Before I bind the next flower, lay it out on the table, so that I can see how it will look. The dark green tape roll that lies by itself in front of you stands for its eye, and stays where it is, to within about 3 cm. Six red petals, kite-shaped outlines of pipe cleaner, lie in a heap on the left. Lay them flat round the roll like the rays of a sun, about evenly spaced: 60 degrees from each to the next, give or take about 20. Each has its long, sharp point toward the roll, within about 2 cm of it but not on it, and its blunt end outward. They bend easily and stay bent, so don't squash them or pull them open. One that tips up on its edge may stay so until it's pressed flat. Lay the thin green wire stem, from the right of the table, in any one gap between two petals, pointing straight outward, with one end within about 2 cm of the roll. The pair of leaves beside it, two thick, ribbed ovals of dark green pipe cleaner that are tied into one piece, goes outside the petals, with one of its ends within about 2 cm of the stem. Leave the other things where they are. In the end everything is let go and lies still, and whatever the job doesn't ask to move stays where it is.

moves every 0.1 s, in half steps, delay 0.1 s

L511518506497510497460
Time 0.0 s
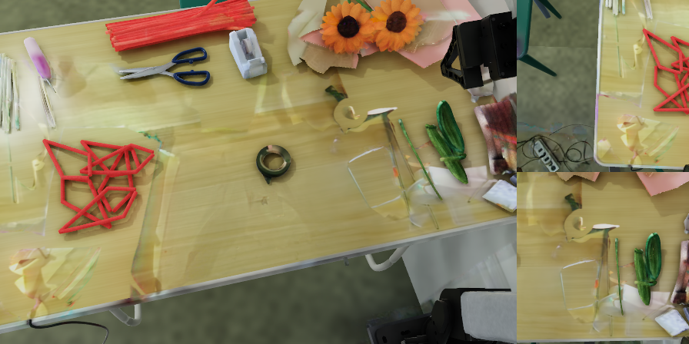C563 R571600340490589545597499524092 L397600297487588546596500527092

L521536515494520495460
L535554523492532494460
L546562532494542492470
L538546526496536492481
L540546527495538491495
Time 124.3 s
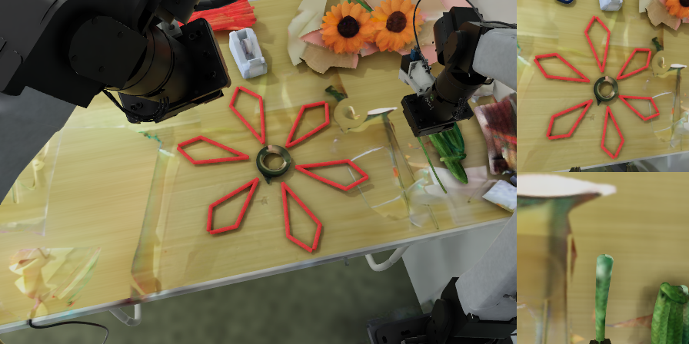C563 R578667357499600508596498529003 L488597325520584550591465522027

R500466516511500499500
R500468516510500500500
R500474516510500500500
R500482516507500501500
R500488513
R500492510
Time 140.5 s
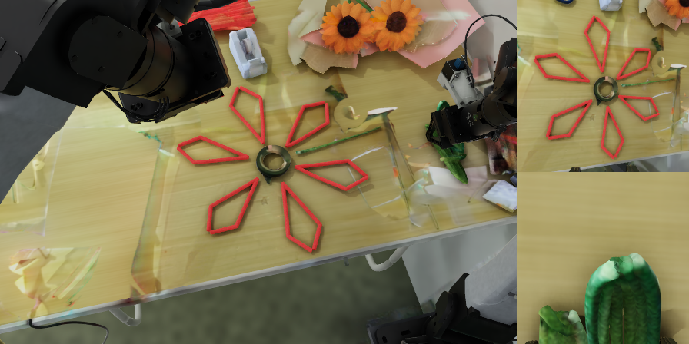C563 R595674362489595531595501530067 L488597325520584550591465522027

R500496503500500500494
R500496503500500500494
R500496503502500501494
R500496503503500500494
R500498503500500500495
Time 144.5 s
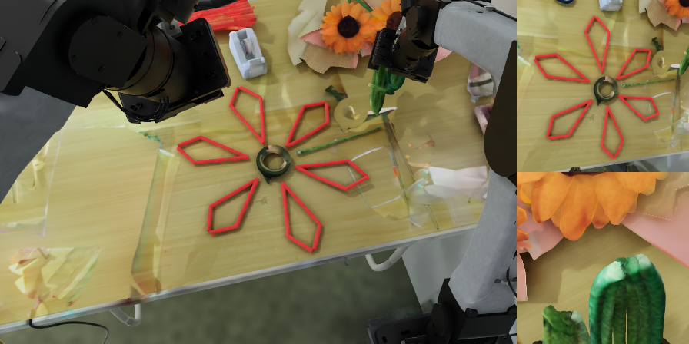C563 R569661391505591542596506474061 L488597325520584550591465522027

R507558501484516497500
R505554497485510496500
R502548494488508496500
R502540494490506497500
R502540491490506497500
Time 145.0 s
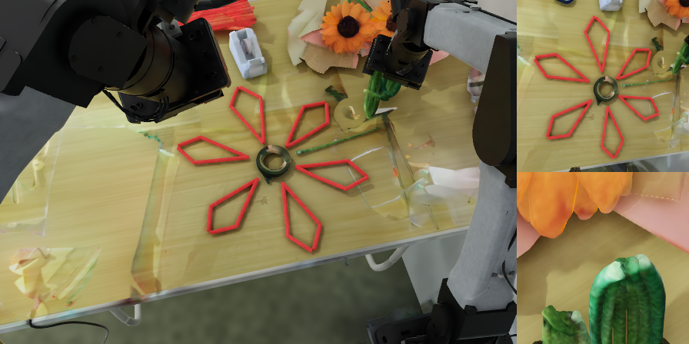C563 R569667391508593536595505468061 L488597325520584550591465522027

R503542490490504497500
R503546487488504496500
R503550484488504496500
R503550484488504496500
R505546484488504496500
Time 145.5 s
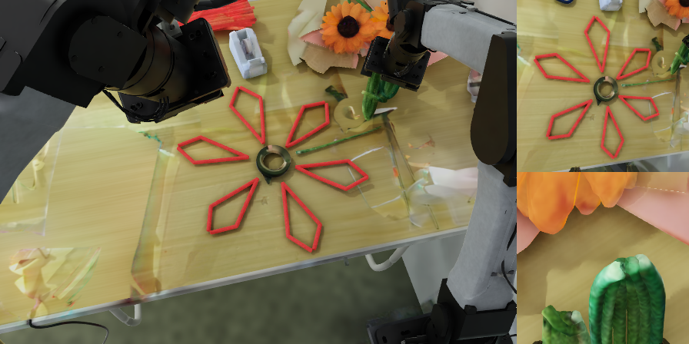C563 R569668390508593535595504468061 L488597325520584550591465522027

R505546484488504496500
R507546485488504496500
R507546485488504496500
R507544485488504496500
R506536487491504498500
R503520490494504498500
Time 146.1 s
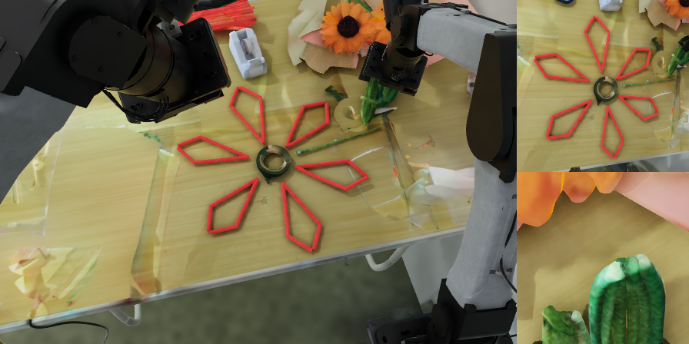C563 R569672389509594532594502467061 L488597325520584550591465522027

R502508494
hold
hold
R500502500500500500524
R498502499500500500524
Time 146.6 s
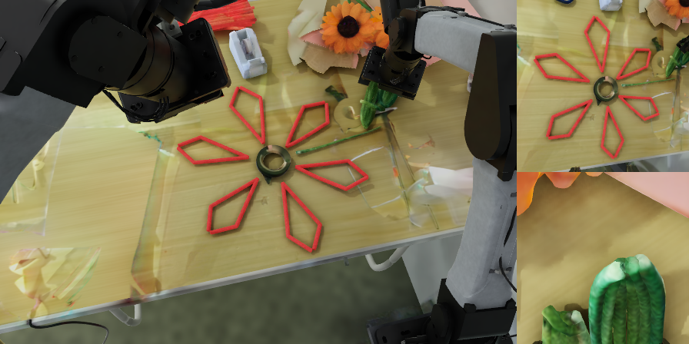C563 R569674389510595531594501466066 L488597325520584550591465522027

R498502499500500500513
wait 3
R500482503504498501500
R499466507509498502500
R500440510514498501500
R499416514520498504500
R496380512527496504500
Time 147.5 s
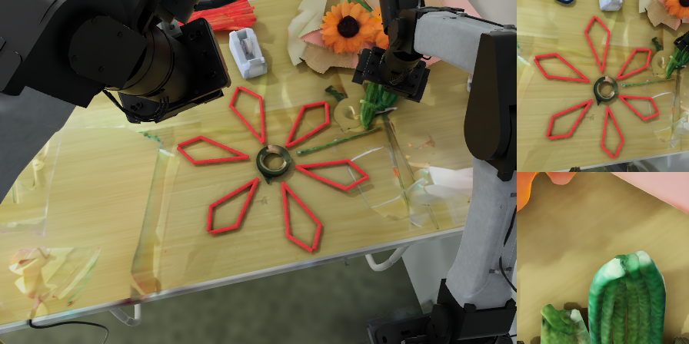C563 R569673388511594531594501465084 L488597325520584550591465522027

R494350511532492505500
R489338486525480507500
R483344458515466507500
R478354441510456510500
R475360436507452511500
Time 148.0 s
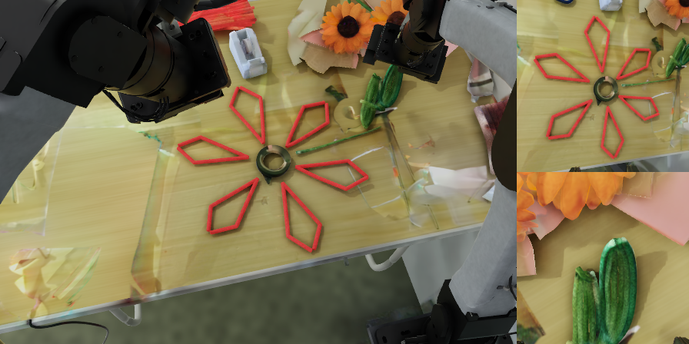C563 R568652384506592540596505473084 L488597325520584550591465522027

R472362433507448511500
R474358437510448513500
R475346446514448514500
R475336449519448515500
R475346451519452515500
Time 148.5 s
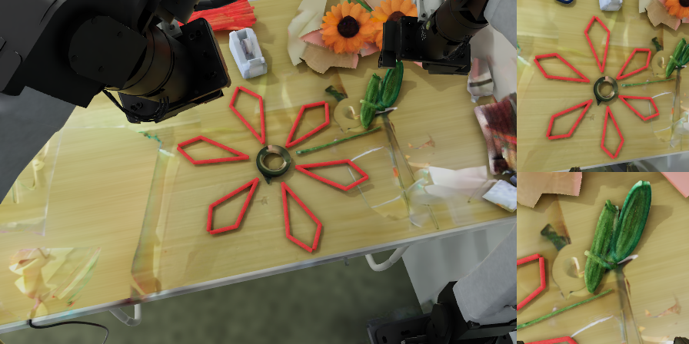C563 R564633367491595531600509500084 L488597325520584550591465522027

R477360455520454514500
R483396473518468512500
R488426490520478511500
R493448496516488508500
R495452496515492507500
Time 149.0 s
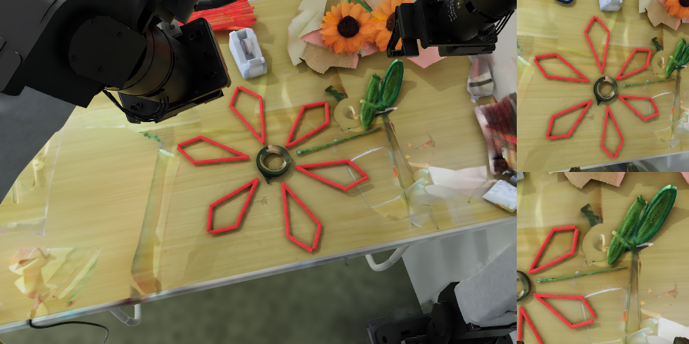C563 R561618361481594530597514520084 L488597325520584550591465522027

R497454497515494507500
R497454497515496507500
R500458497513496506500
R500468497509498505500
R498486499
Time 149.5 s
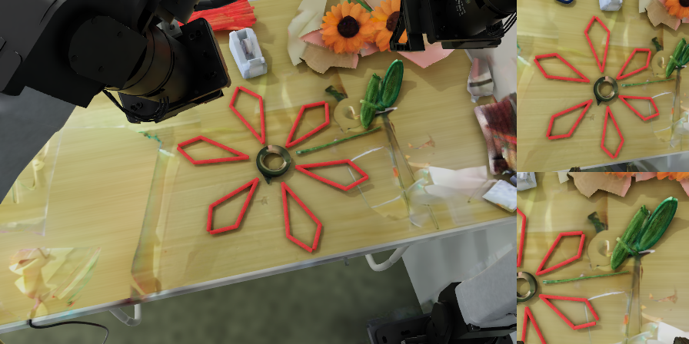C563 R561613360478591534596515523084 L488597325520584550591465522027

hold
R500506500
R502506501
R502506501
R502504501
R502504501
R502504501
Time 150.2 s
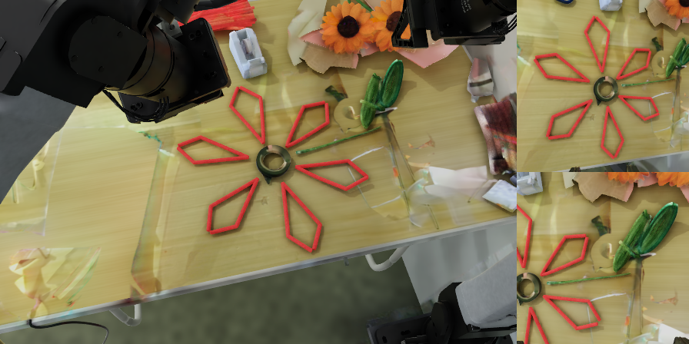C563 R560612360476591535596516524084 L488597325520584550591465522027

R500504503
R500504503
R500504503
R498522493497490495495
R493538484495478491495
R490560471491464485494
R485572465491456482494
R485572462495450481494
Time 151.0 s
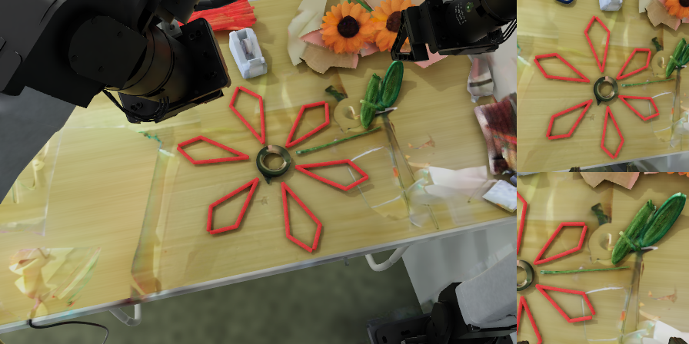C563 R560618358477593529594513532077 L488597325520584550591465522027

R480568458496446479494
R483562455496446479494
R484560456498446477494
R487564456498446477494
R487564456498446477494
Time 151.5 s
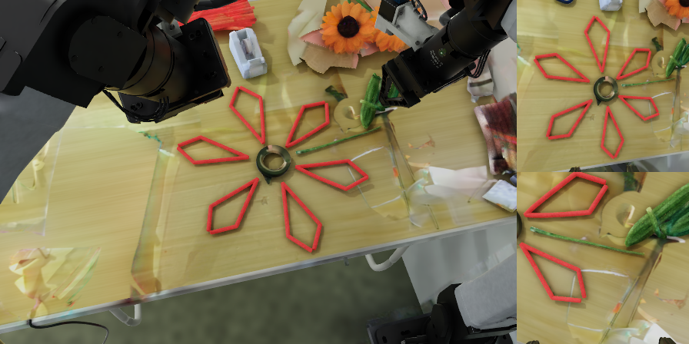C563 R557632351479596516581508559066 L488597325520584550591465522027

R490566456498446477494
R489564457498446477494
R490564456496446479494
R490564456496446479494
R497546466498460483494
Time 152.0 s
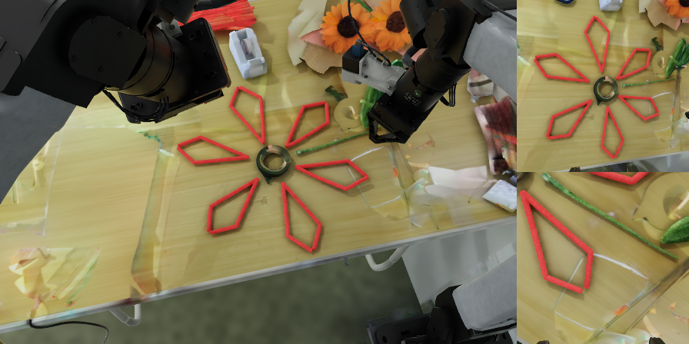C563 R554646343486599506558503581055 L488597325520584550591465522027

R497544469498464483494
R497542472498466483494
R495546468495466483494
R497536475496474486494
R501534477496478489494
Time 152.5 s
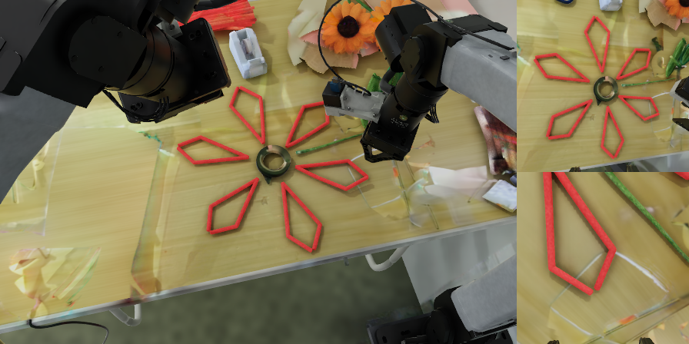C563 R552653338492600503540501592045 L488597325520584550591465522027

R502536478496480489494
R501538477495482488494
R501536477495482488494
R499536479493484489494
R501536477493484489494
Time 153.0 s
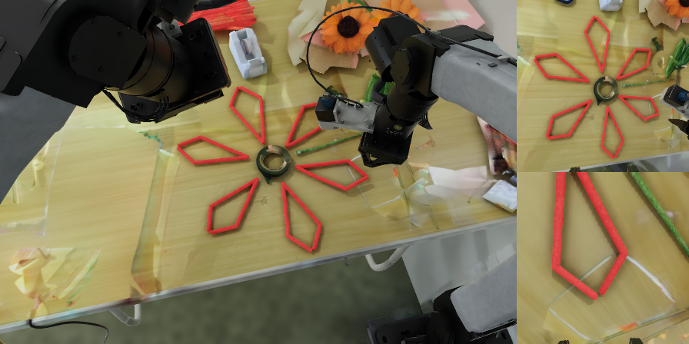C563 R551656337495600502530499595034 L488597325520584550591465522027

R501536477493484489495
R502532478493486489500
R502528481495490491500
R503524484495492493500
R503522484495494493500
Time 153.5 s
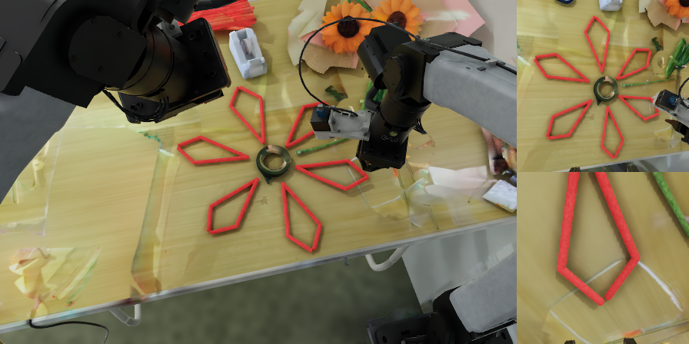C563 R551659335498600501525500597028 L488597325520584550591465522027

R503520484495494493500
R503522484495496493500
R504516488497496495500
R502510494
R501504498
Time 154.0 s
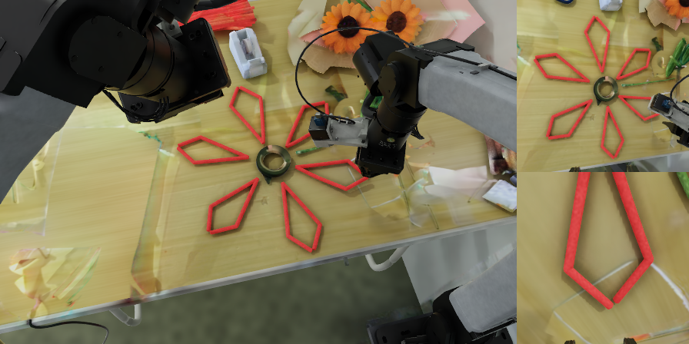C563 R551661334500600499523501597028 L488597325520584550591465522027

hold
hold
hold
R497518503
R495534503500496500500
R497532500
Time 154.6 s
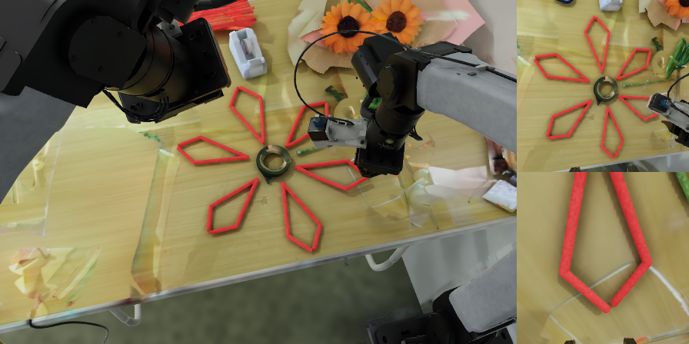C563 R551663334500600500522500598028 L488597325520584550591465522027

R497528497
R496524505499496502500
R495526503
R497524500
R496518502
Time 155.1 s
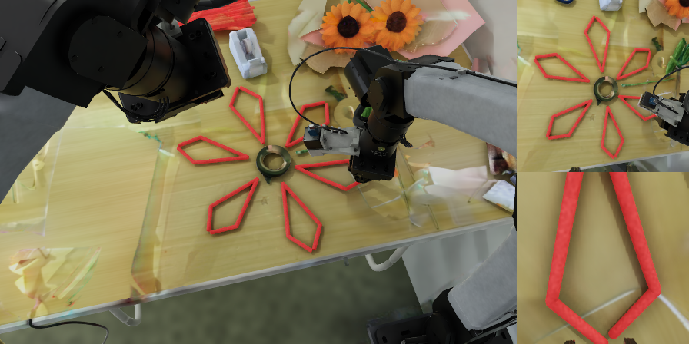C563 R550669335501600499520501598028 L488597325520584550591465522027

R496514505
R495514506
R495514506
R495512506
R496506505
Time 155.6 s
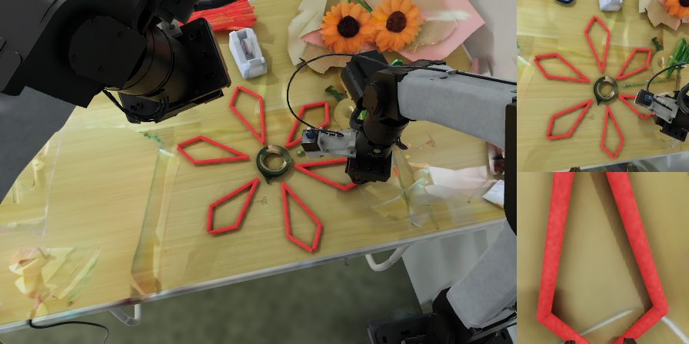C563 R550673336501600499519501598028 L488597325520584550591465522027

R496502502
R496500502
R496498502
R496498502
R496500502
R496498502
R496498502
R496498502
R496498502
R496498502
R496498502
R496498502
R496484507506500502500
R494468513512500504500
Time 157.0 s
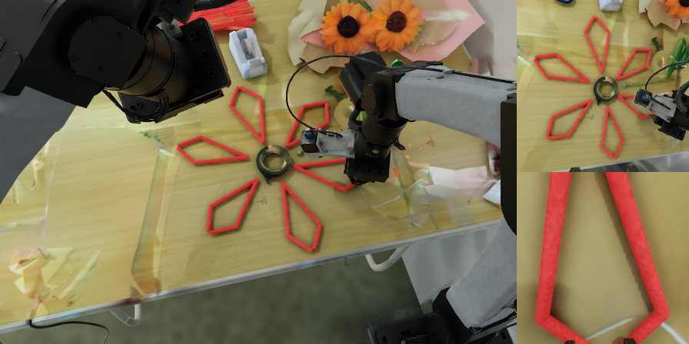C563 R550674336501600498519502598028 L488597325520584550591465522027

R493448518519500508500
R492430522526500509500
R491404526535500513500
R493394525540500514500
R503380515526500516500
R512372504509498515500
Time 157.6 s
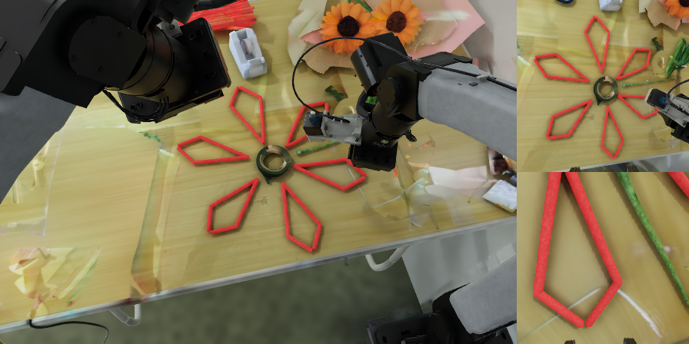C563 R548660340494599514519487597028 L488597325520584550591465522027

R516368503500498516500
R520364511502498517500
R518368507500498518500
R517374504500496518500
R516388503499496517500
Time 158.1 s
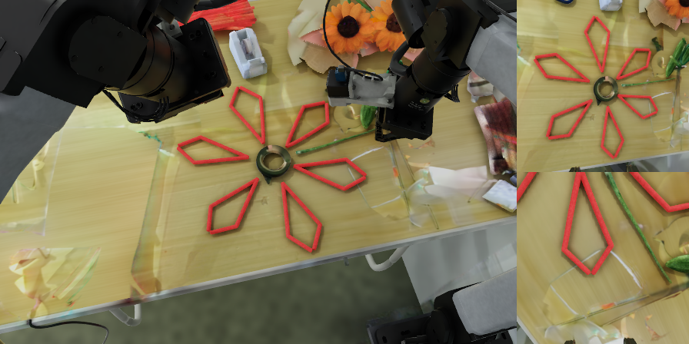C563 R551636338486599508520495598028 L488597325520584550591465522027

R516402503497496516500
R515422504496496512500
R513432503497498510500
R509456505501498508500
R506476505503500505500
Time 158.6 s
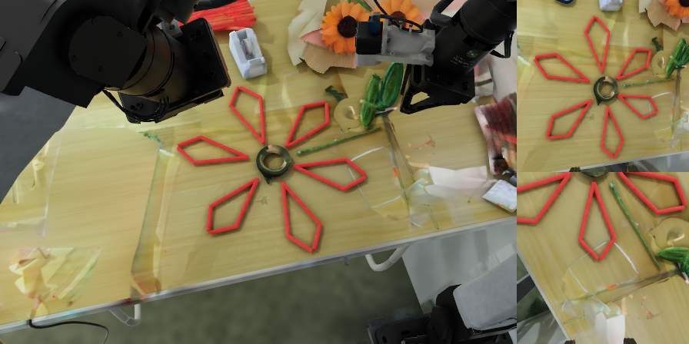C563 R554618338479598503518501598028 L488597325520584550591465522027

R504490501
R506492499
R507492498
R507492498
R507494501
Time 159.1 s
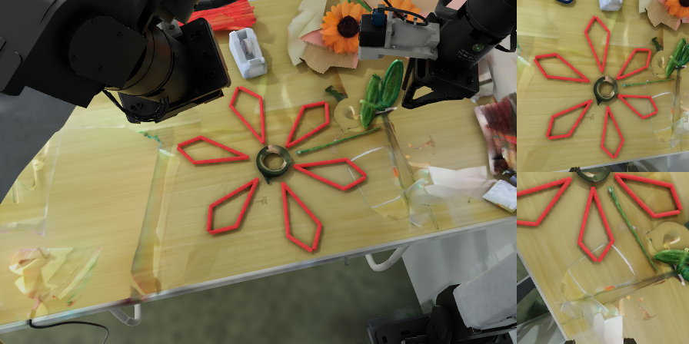C563 R554617338477597503518501598028 L488597325520584550591465522027

R504494501
R503496500
hold
hold
hold
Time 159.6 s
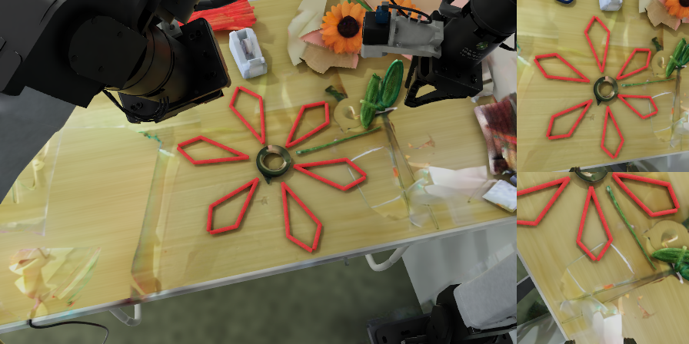C563 R554617338477597504518500598028 L488597325520584550591465522027

hold
hold
hold
hold
hold
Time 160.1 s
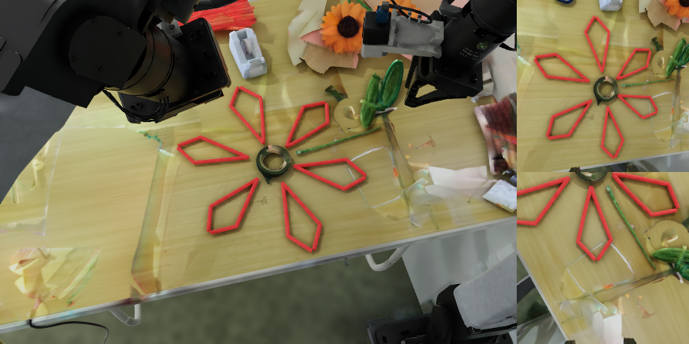C563 R554617338477597504518500598028 L488597325520584550591465522027

hold
hold
hold
hold
hold
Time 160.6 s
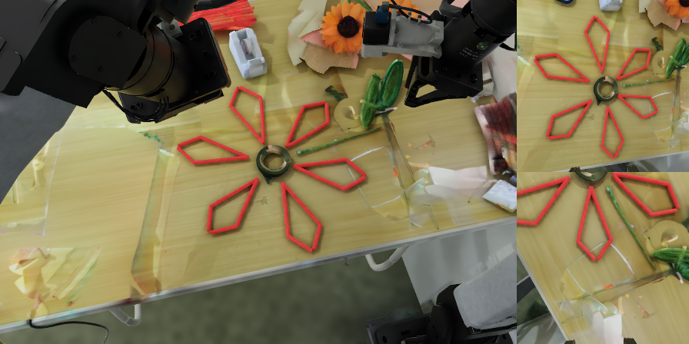C563 R554617338477597504518500598028 L488597325520584550591465522027

done
